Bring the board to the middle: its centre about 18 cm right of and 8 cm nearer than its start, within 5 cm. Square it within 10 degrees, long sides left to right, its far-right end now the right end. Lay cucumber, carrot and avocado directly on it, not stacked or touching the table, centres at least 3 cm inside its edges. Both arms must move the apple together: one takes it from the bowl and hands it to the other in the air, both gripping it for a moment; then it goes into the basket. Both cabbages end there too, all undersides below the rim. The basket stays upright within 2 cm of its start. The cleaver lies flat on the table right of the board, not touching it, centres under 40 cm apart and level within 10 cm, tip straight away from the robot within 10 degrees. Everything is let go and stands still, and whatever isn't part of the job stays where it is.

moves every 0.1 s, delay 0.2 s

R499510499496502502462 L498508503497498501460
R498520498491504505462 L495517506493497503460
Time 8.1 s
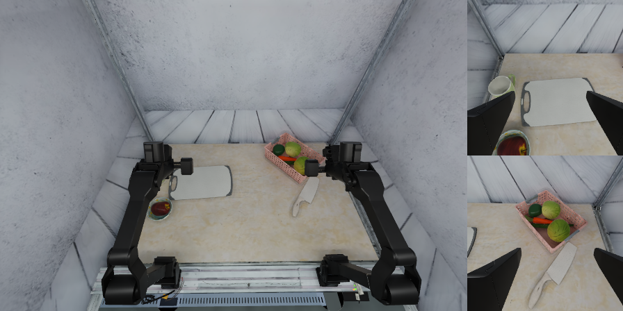C549 R590652370498564576600500502086 L440651374501562579600499500086

R496540496482509509476 L490533512486494505460
R495553495477513511500 L487546517480492506460
R493564494472517511509 L484555520476491508479
R493568493470519511500 L483559521475491509492
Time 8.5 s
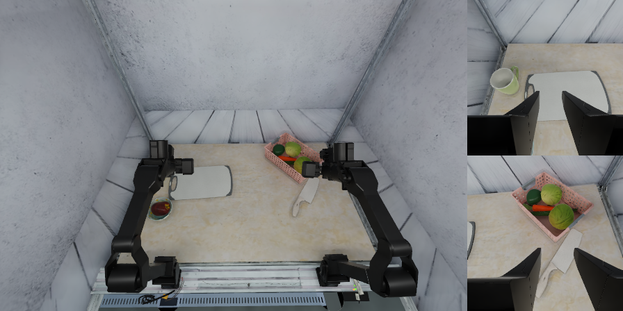C549 R589663369498576565599508493045 L437660378493572569600504505021

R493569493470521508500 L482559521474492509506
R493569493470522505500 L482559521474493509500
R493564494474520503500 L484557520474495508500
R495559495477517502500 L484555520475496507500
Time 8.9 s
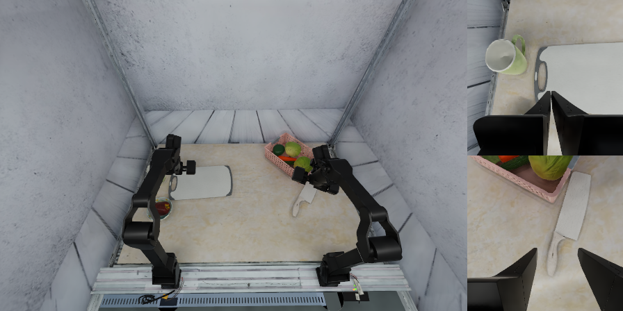C549 R586690366500596528592511462048 L431684386477589538597520512001

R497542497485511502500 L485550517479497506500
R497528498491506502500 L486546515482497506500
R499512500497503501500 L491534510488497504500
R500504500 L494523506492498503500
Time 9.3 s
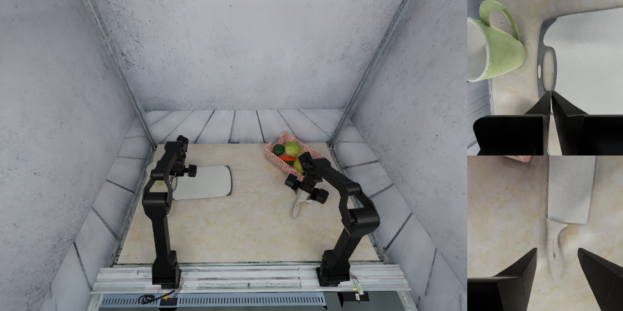C549 R584710364501600501581499442048 L424706393466594507594533508001

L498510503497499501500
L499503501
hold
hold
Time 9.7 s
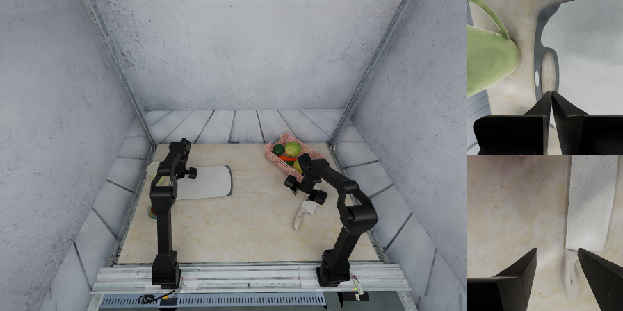C549 R584712364501600499581499441048 L422715394463593496593537507001

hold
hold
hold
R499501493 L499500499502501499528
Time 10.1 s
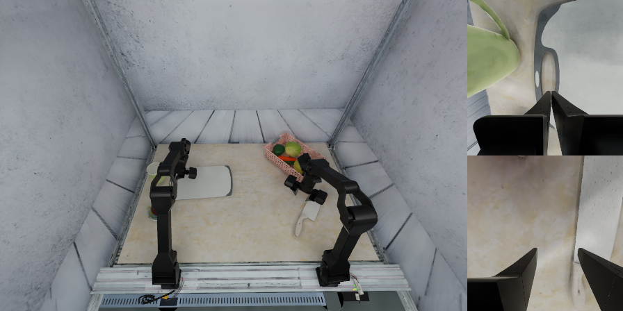C549 R584712364501600499581499441048 L422715394463593496593537507001

R498501487 L497501498504501498528
R497502474 L495501494510501495515
R496502464 L493502491515501493500
R495502460500499500500 L490502489520502491500
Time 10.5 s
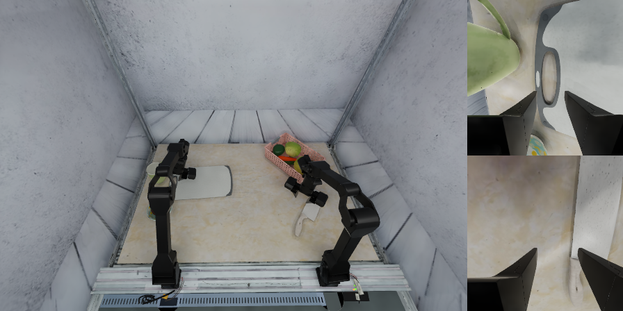C549 R583712360501600499581499441048 L421715394465594501593535509031

R495502461500498501500 L489502489522504491500
R497501472 L489501488522505492500
R499501480 L490501488522506493500
R500500492 L493501491517504495500
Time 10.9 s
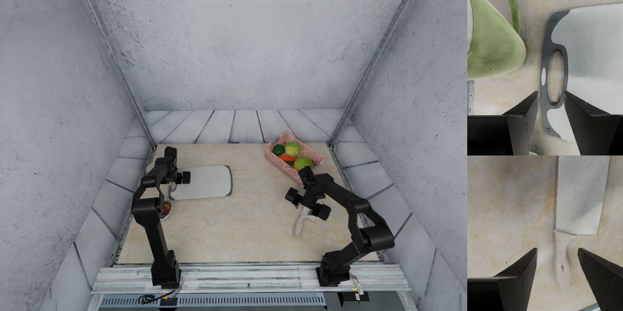C549 R582712347501600499581499442048 L418715390476594524597522513030

R500501497 L495500494511503497500
L498498499506502499500
hold
hold
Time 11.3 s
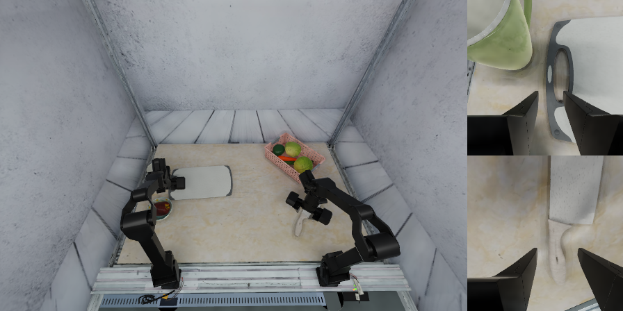C549 R581713342500600500582500442048 L415715386485587548599510512030

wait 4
R499507500 L499505504
R499515499 L498512508
R499522499 L497517512
R499524499500501500500 L496520513
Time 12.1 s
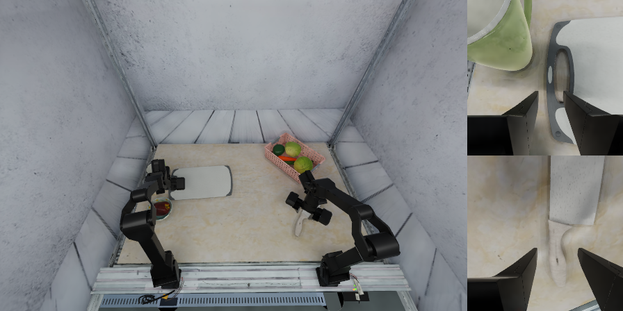C549 R581714342500600500582500442048 L414716387486586548599510511030

R499519499 L497516511
R500514500 L498512508
R501508500499500500460 L499506504500501500470
R500503500500500500460 L499502502500500500470
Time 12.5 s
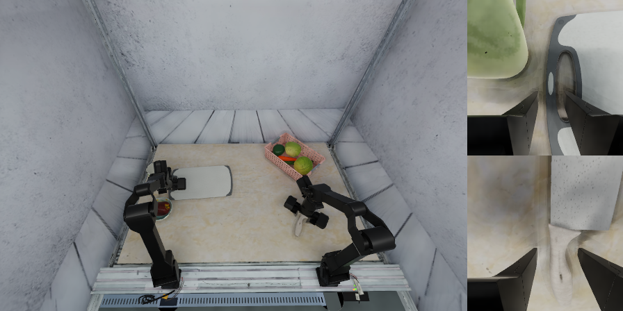C549 R581722342500600500581500441048 L413724391486586548599510511030

R500501500500500500466 L499501500499500500485
R500501500500500500481 L500501500499500500490
R500500500500500500481 L500500500500500500490
R500500500500500500482 L500501500500500500490
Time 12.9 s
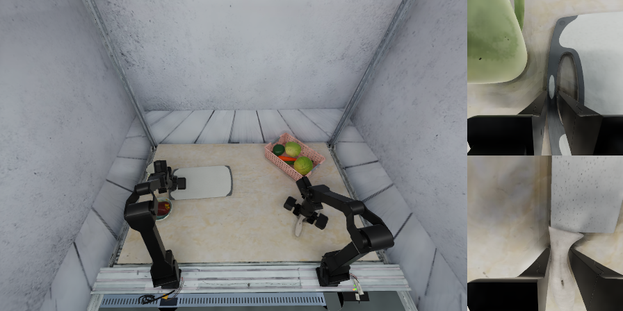C549 R581724342500600500581500441019 L413724392486586549599510511010

hold
R500493500 L505499497
R499484500 L510495496
R489477495500491500490 L521497492
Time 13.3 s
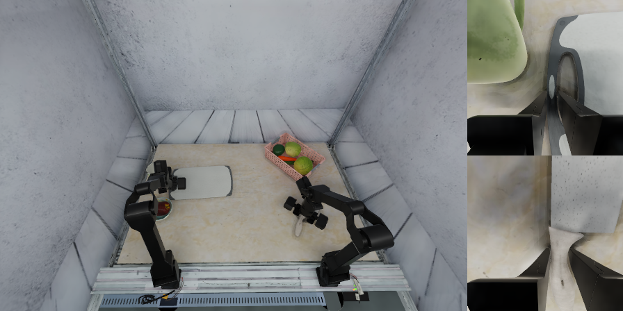C549 R581724342500600500581500441019 L413724392486586549599510511010

R478476490500483500490 L529498490500502500490
R469484493500476499490 L534499488
R466492499501473500490 L534498488501502500490
R468497519501474500490 L535499487
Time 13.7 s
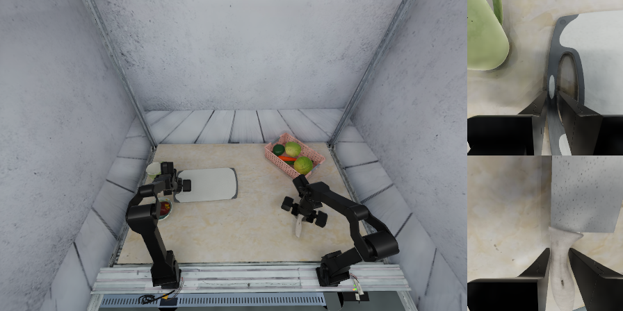C549 R575716339500600499589499454019 L422724388486587547599510509010

R472499537501477500490 L535499488501502500490
R474501547501481500490 L536499488
R476503545501482500490 L535498488
R485512529500488500490 L534498488501501500490
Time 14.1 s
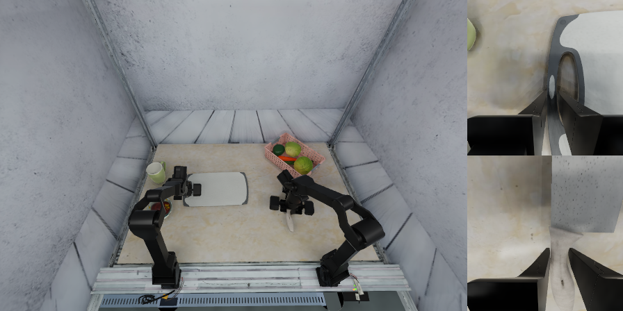C549 R563715348500600499599500487019 L436724383487587548599511506010

R493521514500494500490 L534499488
R498520504 L533499488500502499491
R499513501 L531498489
R500505500 L523498492
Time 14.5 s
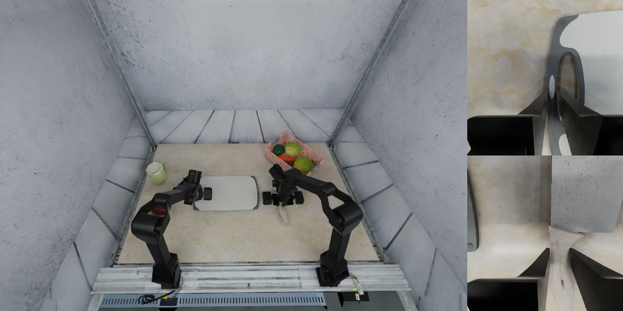C549 R558720358500600499600500501019 L448724378488587548599511505010

L516498495
L508500498
L503501500
hold
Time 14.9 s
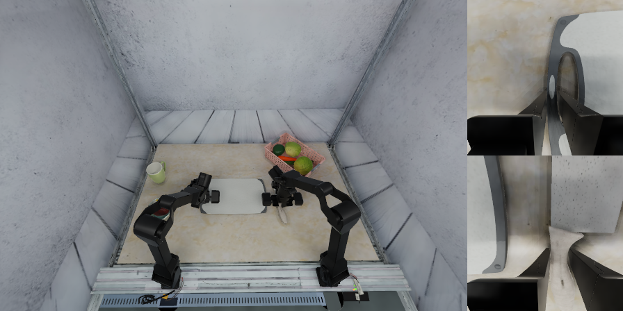C549 R558724358500600499600500501019 L458724374489587548599511504010

hold
hold
hold
R500500500500500500526 L500499501501501500521
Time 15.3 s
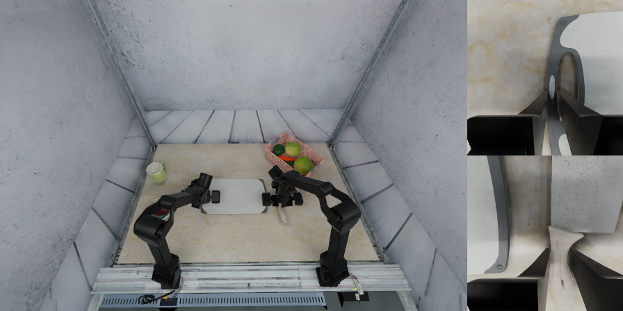C549 R558724358500600499600500501019 L458724374489587548599510504010

R500499500500500500526 L500499501501501500521
R500489501501500500540 L500490500500500500518
R499479501501500500530 L500480500
R502470523506506501518 L485470492497487493540
R505467544511511501500 L471467483494474486540
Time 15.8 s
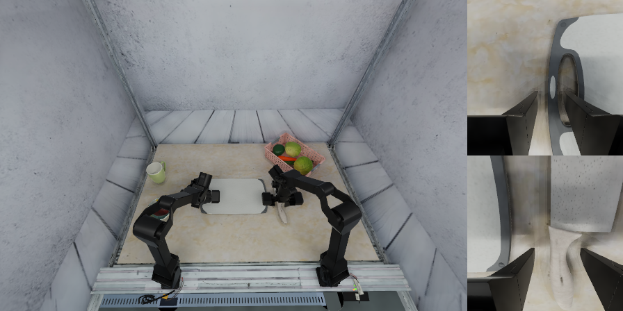C549 R558721358500600500600500501061 L458722374489587549599511503030

R508467561514514502500 L458467477492463483534
R509470565514514501500 L454471473491460483512
R509473567514514501500 L455474476493459483500
R510474568515514501500 L458479476493459484500
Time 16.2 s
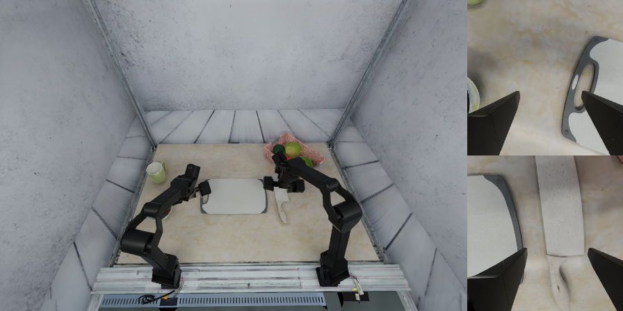C549 R560709376500599514599502487072 L446709367488593536591497540076

R510476569516513501500 L463484480493458484500
R510477570517513501500 L466488481493458485500
R510481570521515502500 L467491482493460486500
R511484571524516503500 L468492483494463488500
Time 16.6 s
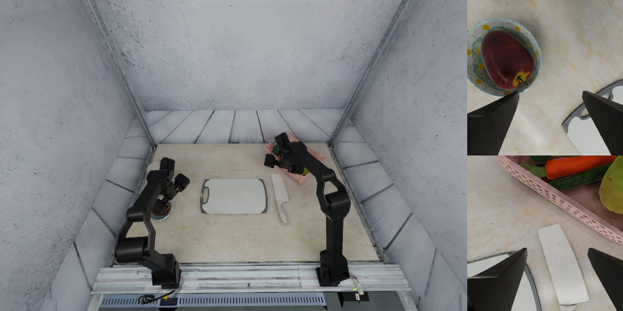C549 R563700403503594534595508470072 L429701358492598519551488585077

R511488568527517503500 L474491487497473492500
R512491564528517504500 L480492490498482495500
R509493545520512503500 L490495495499492498500
R506493529510507502500 L497498499
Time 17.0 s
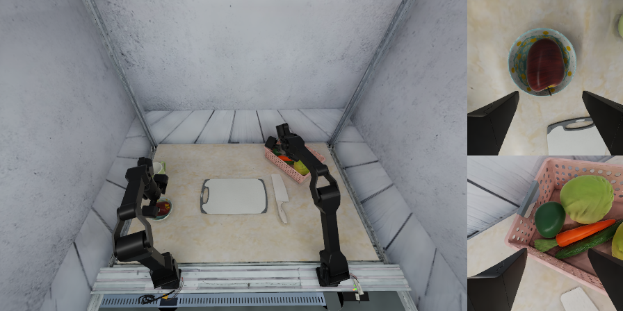C549 R567695431511577562586524455072 L418697352499600509506491599077

R503495513503503500500
R501498505
hold
hold
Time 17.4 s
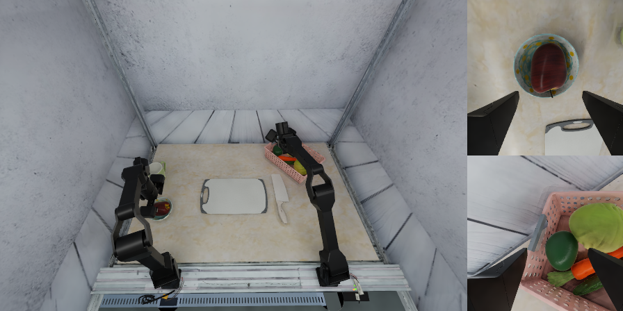C549 R569694442516568571582532452072 L417697351500600508502492600077

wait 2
R501508502
R499518503
R500531506498501500500
R500541507496501500500
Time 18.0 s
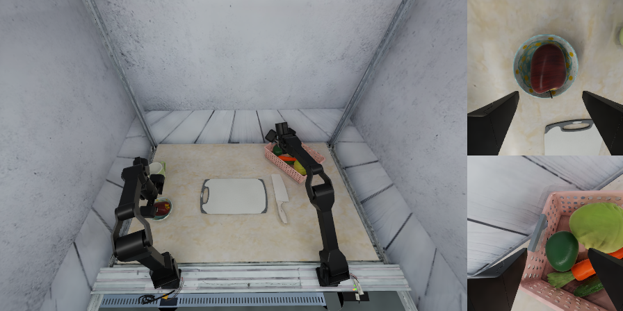C549 R569695442516568571582532452072 L417697351500600509502491600077

R500538508497500500500
R500531509498500500500
R501522508
R500517506498500500500
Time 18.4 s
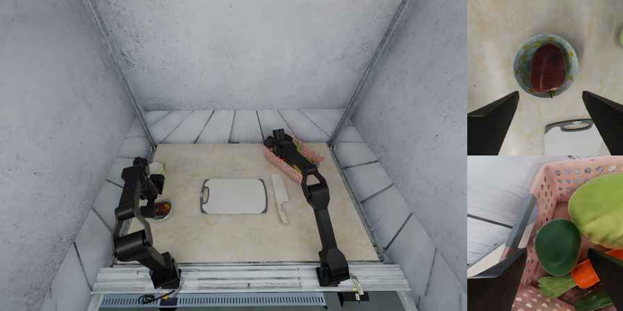C549 R569710444517571568581529450072 L417697351500600509502491600077

R500509505499500500492
R500504504500499500492
R501504501500500500485
R499503500499500500485
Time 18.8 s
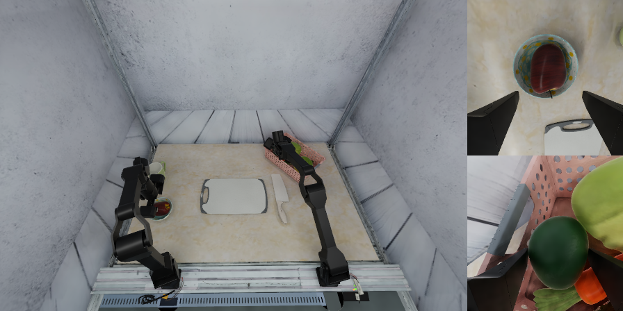C549 R570715447517572568581529449068 L417697351500600509502491600077

R500503499499500500485
R499503499499500500485
R500504499499500500492
R501504499499500500492
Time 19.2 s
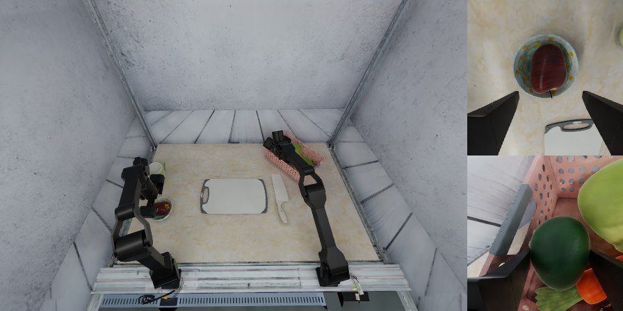C549 R570715447517572568581529449062 L417697351500600509502491600077

R500504499500500500492
R500503499
hold
R500502500
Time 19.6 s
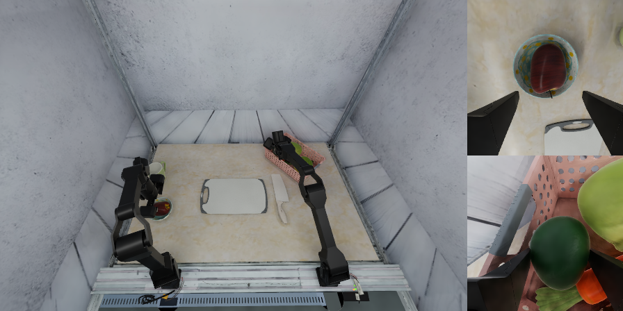C549 R570715447517571568581529449062 L417697351500600509502491600077

hold
hold
hold
R499493495499500502490
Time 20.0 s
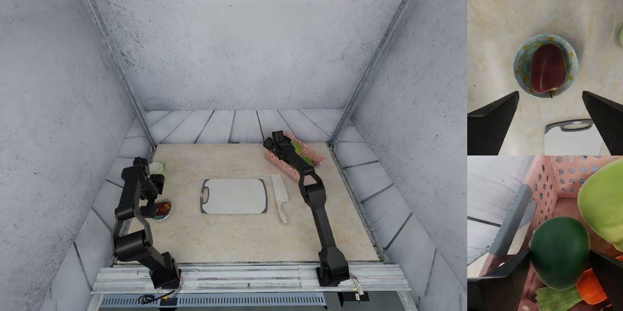C549 R570715447517571568581529449062 L417697351500600509502491600077

R497486491498500503490
R492475486498500505490
R490464485498500507490
R485448480500499507490
R483440476501499506490
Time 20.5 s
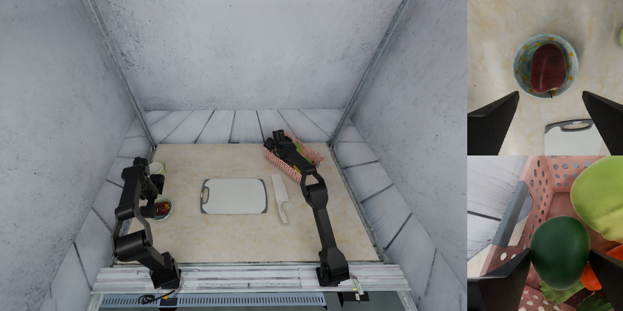C549 R568711443514576564580530448061 L417697351500600509502491600077

R466454468502494502490
R451469463503490499490
R441488461503487497490
R439496462503486498490
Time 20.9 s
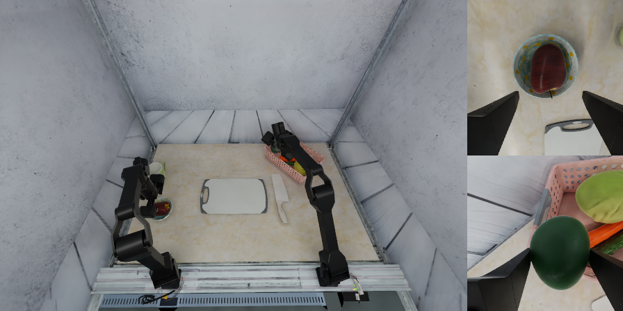C549 R561694434507577564579535449061 L417697351500600509502491600077

R441501464504486498490
R440504464503486499490
R440506464503486499490
R440507465503486499490
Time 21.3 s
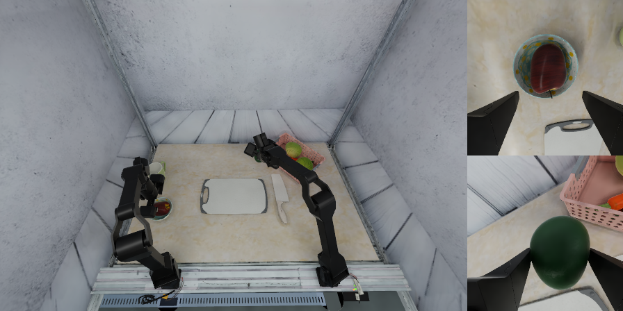C549 R534695416496575566589532469061 L417697351500600509502491600077

R440509465503486499490
R440510466503486500490
R440513466503486500490
R441514467503486499490
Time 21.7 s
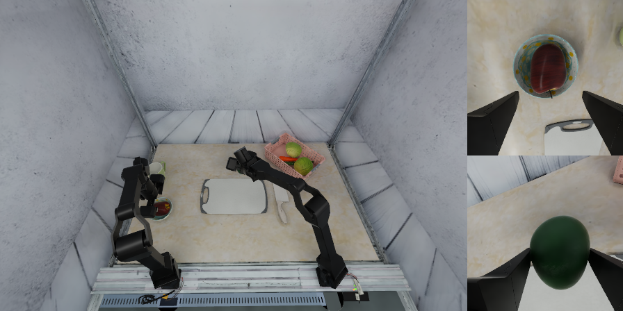C549 R510700401484574566594531488061 L417697351500600509502491600077

R446516469502488499490
R450516473502489500490
R467513483502493501490
R481511492502496501490
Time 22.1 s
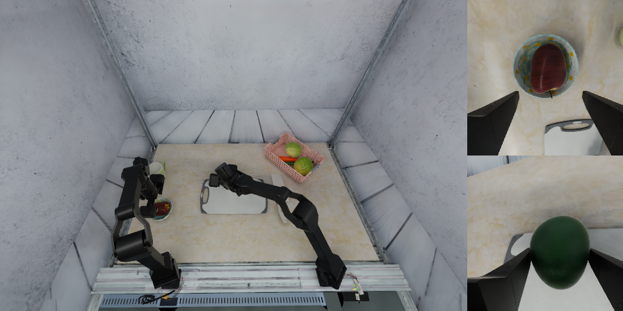C549 R488709387474573563596528507061 L417697351500600509502491600077

R493508499
R496506500
R499501501
hold
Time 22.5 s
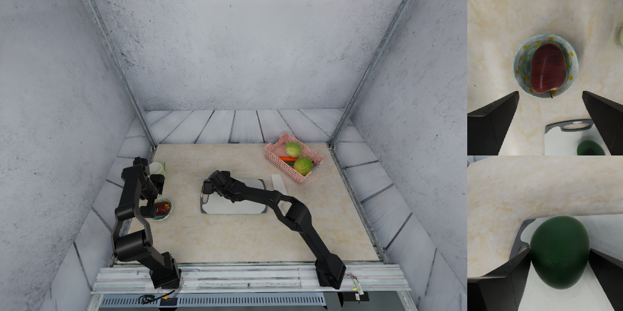C549 R482714384470572563595529512061 L417697351500600508502492600077

hold
hold
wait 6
R500500500500500500517
R500499500500500500517
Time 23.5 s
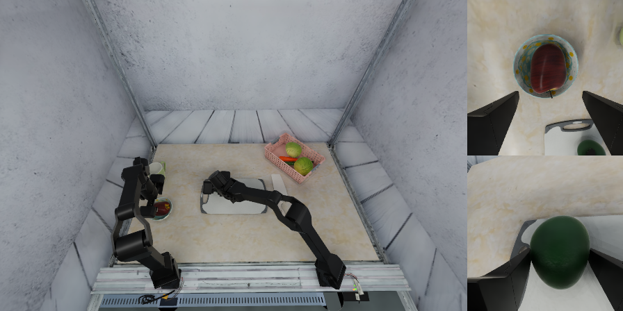C549 R481714384470571563595529512061 L417697351500600508502492600077

R501490497500500500512
R502478494
R517468495500499498485
R531464497500497494492
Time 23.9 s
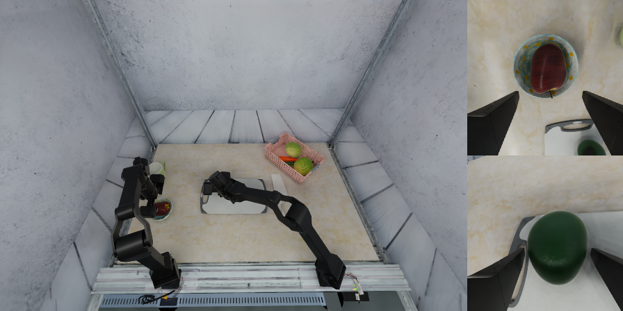C549 R482714383471573562595528512078 L417697351500600508502492600077

R550472510499499492485
R562483519499500492485
R568491524498502492485
R568491523498502492485
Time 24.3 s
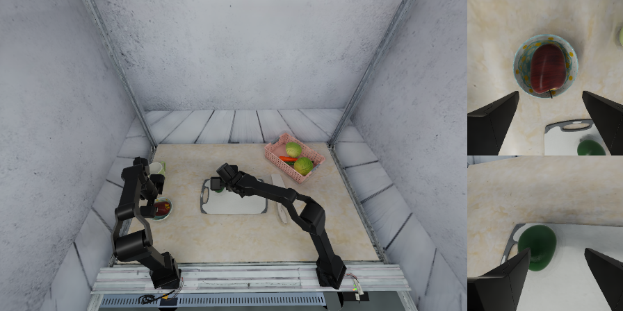C549 R496702384475576561597521514053 L417697351500600509502491600077

R565491523498502493485
R566492524498502493485
R567493524497502493487
R567493524497502493485
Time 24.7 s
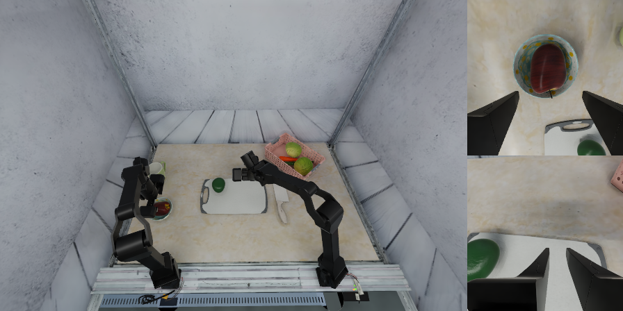C549 R523700393485580558599511511025 L417697351500600509502491600077

R566493523497501493492
R566493524497500493500
R566495524495498493494
R567495524495497493506
